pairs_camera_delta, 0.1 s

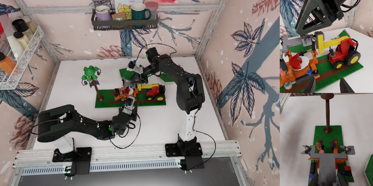R -45 -75 894, -81 39 45, -6 -81 59, 27. L -32 58 849, 38 -67 64, 92 33 -21, 37. Camera 893, 0 -55 -83

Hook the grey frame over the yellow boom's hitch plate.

R: position x=+4 y=+8 z=+14 rotation rx=+0.0 ry=+1.6 rz=-0.5 grip=-11 | L: position x=+0 y=+0 z=+0 rotation rx=+0.1 ry=+0.1 rz=-0.1 grip=+1
